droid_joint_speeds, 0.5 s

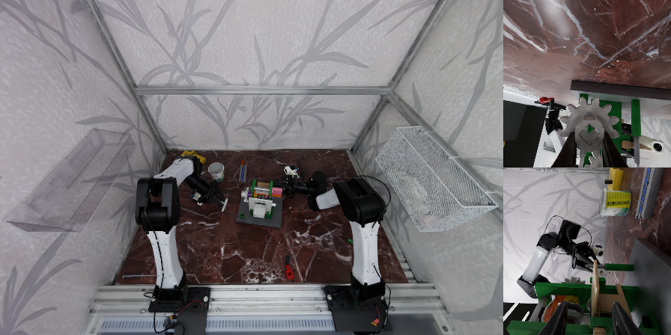R joints 12 132 59 75 -70 90, 416 -55 114, 14 99 1, 4 1 -100, 44. L joints 0 124 93 -78 42 -73, 342 188 89, -25 -67 -70, 96 -23 -13, 23. Camera -51 61 800, 64 -1 -77, -1 -100 0

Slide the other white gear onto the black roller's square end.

[0.00, 0.00, 0.00, 0.00, 0.00, 0.00, 0.53, -0.12, 0.12, 0.11, 0.07, 0.27, -0.23, 0.87]
